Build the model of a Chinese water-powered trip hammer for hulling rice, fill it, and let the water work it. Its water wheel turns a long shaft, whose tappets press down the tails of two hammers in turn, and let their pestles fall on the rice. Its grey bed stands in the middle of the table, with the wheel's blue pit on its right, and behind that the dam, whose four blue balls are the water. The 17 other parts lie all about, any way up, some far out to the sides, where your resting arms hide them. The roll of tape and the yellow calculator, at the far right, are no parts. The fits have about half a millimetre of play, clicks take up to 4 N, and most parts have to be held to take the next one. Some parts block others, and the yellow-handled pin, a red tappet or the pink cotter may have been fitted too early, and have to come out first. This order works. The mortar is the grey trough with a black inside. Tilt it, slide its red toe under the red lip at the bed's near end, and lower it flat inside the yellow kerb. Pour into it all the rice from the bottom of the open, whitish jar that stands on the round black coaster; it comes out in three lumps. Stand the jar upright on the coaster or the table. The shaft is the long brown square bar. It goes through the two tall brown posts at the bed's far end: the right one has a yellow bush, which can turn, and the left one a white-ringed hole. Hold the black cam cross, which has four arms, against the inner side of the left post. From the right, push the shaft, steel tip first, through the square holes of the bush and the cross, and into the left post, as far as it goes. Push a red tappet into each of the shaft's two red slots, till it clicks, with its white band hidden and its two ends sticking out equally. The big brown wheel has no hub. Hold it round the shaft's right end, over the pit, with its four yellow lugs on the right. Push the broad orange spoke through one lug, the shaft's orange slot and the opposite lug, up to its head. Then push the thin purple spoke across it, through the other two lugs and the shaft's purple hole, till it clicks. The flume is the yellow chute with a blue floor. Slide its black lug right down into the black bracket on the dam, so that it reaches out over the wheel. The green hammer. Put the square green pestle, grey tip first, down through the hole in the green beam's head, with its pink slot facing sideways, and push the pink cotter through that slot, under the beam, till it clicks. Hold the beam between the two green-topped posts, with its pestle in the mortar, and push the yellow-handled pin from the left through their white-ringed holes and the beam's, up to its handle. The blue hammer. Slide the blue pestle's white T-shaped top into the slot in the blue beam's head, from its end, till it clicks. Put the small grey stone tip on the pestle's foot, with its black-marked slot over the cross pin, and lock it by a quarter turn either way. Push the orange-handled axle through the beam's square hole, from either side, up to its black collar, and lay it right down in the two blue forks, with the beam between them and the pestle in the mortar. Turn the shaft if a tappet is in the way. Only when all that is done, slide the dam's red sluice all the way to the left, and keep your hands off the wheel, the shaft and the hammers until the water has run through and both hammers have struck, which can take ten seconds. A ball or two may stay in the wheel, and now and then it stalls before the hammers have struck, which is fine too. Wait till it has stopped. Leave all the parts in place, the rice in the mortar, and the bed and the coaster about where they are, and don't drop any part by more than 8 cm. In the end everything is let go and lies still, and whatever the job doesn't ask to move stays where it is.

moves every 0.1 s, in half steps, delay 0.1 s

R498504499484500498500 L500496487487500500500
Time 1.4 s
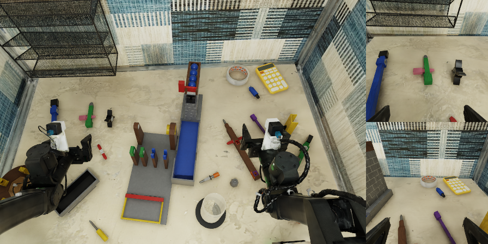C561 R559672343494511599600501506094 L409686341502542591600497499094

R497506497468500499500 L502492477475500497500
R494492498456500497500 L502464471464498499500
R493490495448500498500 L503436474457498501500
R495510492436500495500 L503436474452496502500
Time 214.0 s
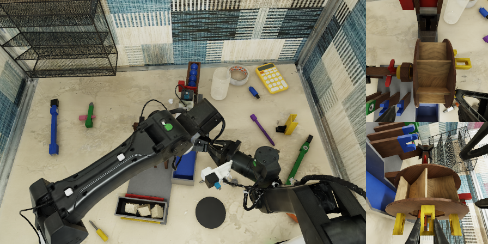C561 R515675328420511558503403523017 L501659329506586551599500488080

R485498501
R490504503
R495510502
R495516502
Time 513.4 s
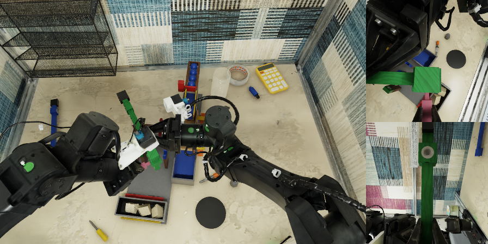C561 R473639320400499504499600500013 L474643298548584526549499413011

R495504490 L519502507
R495504490 L519500507
R495504490 L519500507
R495506490 L519500507
R495504490 L519500507
R495504490 L518502509
R493504489 L520502510
R494502487 L519504511
R494502487 L519504511
R494502487 L519506511
R493500485 L519506513
R493500485 L519506513
R493500485 L519506511
R495500485 L521506512
R495500485 L521506512
R495500485 L519506511
R495500485 L521506512
R495500485 L521506512
R495500485 L521506512
R495500485496496499490 L520508514
R495500483496494499490 L520508514
R500498487 L513508511501502498490
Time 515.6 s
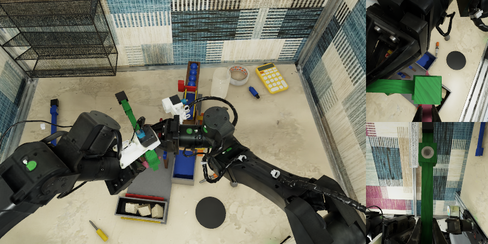C561 R472639319400499504499600500013 L475643299549583526549499413011

R503498486 L511510510
R503496486 L511510510
R503494486 L508512512
R503494486 L508512512
R503494486 L509512510
R503494486 L508512512
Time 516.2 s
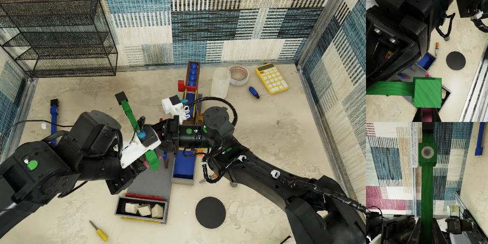C561 R472639319400499504499600499013 L475643299549583526549499413012

R503494486 L508512512
R503494486 L508512512
R503494486 L508512512
R503494486 L508512512
R503494486 L509510510
R503492486 L509510510
R503492486 L509510510
R505496493500498500490 L504504506
R508498503500500500490 L499498502
R508498503 L499500502501500496524
R508498503 L499500502501500496524
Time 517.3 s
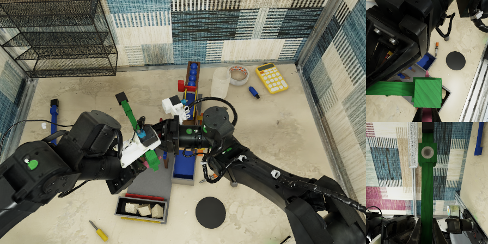C561 R472639319400500504499600499013 L475643299550583526549498413014

R506498500 L498502499501500498519
R506498500 L488512491496500505500
R506498500 L488512491496500505500
R506498500 L488512491496500505500
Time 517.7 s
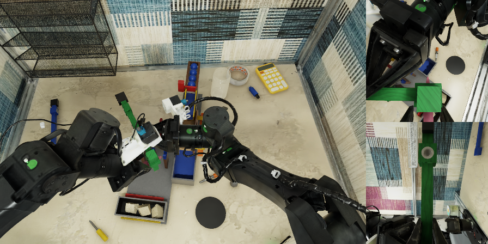C561 R472640320400500504500600499013 L477641300554580528548498412034

R504498500 L465512479491498514500
R503496499 L452508467487498519500
R503496497 L442492461484488515500
R503496499 L434472460481480510500
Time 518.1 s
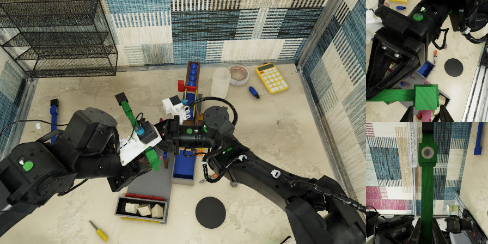C561 R473640319400500504500600499013 L477639299555579528547498412035

L432494460473468509500
R501496498 L436528459466458511500
L441566457457452514500
L442588460451446516500
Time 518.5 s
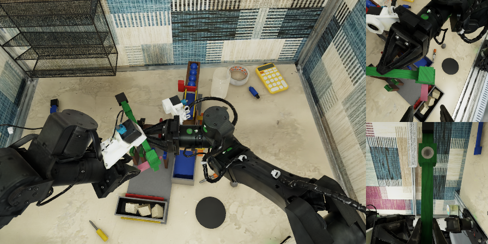C561 R473640319400500504500600499013 L471634295555579529556492418035

L441590463451444516500
L442582466454444515500
L440578465456444516500
L440576465458442516500
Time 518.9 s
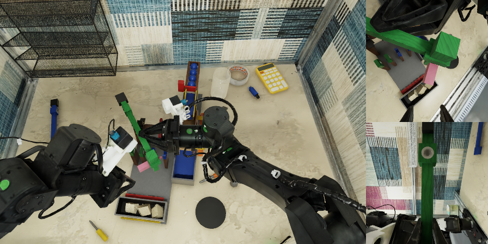C561 R473640319400500504500600499013 L466644291548584524573477435035

L441578463458442516500
L442576461458442516500
L441576463458444516500
L441574463458444516500
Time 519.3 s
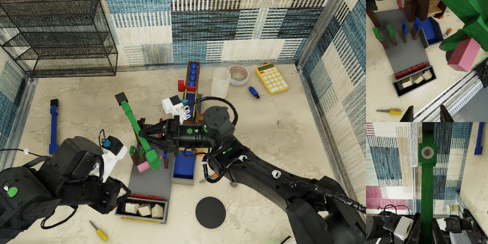C561 R473639319400500504500600499013 L462653286543588519585468458035

L441574463458444516500
L441572463458444516500
L442572461458444514500
L442570461457444514500
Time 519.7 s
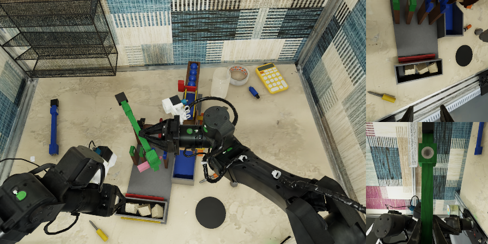C561 R473639319400500504500600499013 L457662283537592514592465484035

L445570458457444514500
L447568459457446514500
L448568455457446514500
L446566455457446514500
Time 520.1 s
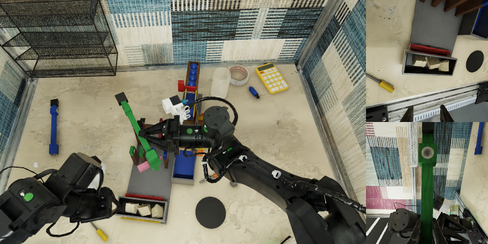C561 R473639319400500504500600499013 L452671279534594507593465513035

L446566455457448514500
L445566452455448513500
L448566451455448513500
L450562450455448511500
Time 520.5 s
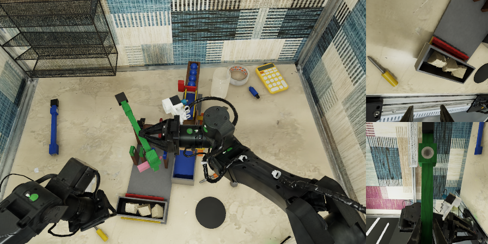C561 R473639319400500504500600499013 L447680276534594500586469540035

L459544455464462512500
L461540456465466513500
L463538456465468513500
L460542453464468512500
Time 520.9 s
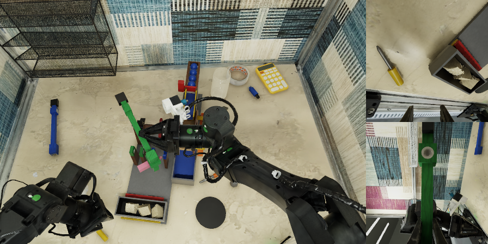C561 R473639319400500504500600499013 L445686274535593496577473558035

L462536454465474513500
L465530455469480514500
L467526456471484515500
L466528453468484516500
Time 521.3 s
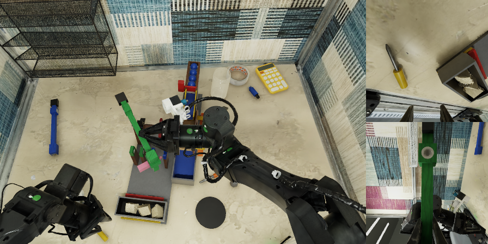C561 R473639319400500504500600499013 L443689273537593494570476567035

L464530453468484516500
L463530450468484516500
L465526451470486517500
L469520452473490516500
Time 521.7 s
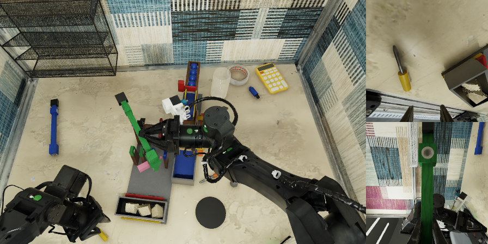C561 R473639319400500504500600499013 L441692272537593493567479572035

L472516455474492514500
L471514457475494514500
L472514455475494514500
L474514456475496514500
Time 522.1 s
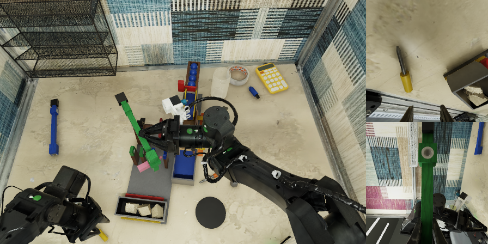C561 R473639319400500504500600499013 L441692272537593492565480573035

L474514456475496514500
L474512456475496514500
L478508462480496514500
L481504470483498511500
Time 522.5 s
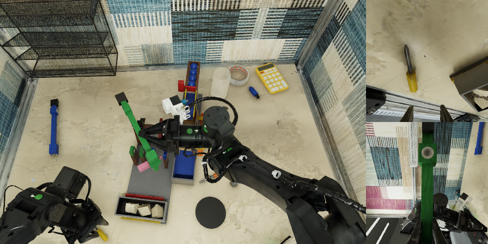C561 R473639319400500504500600499013 L440693269535593488565485575035

L487502478489498507500
L493502485492500504500
L496500492
hold
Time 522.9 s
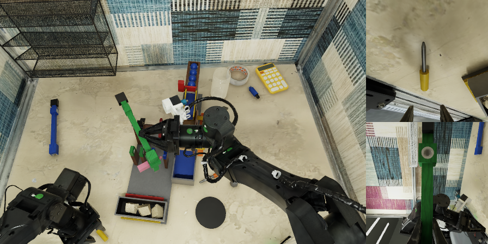C561 R473639319400500504500600499013 L438694266532593483565492576035

hold
hold
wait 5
L509518510510500497500
L516532514515498495500
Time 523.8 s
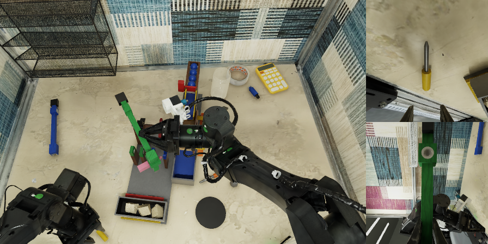C561 R473639319400500504500600499013 L438694266532593482564493576035

L519538518517496494500
L523530525517496494500
L520522522515498495500
L516516514510500497500
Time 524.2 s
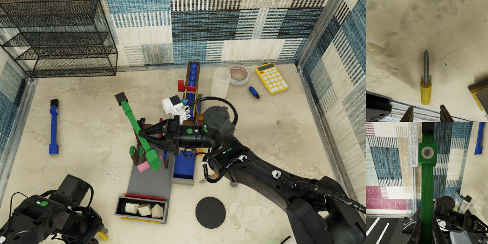C561 R473639319400500504500600499013 L439700266533593487563488577035

L511516504
L506514500503500499500
L505516498500500500500
L506514496
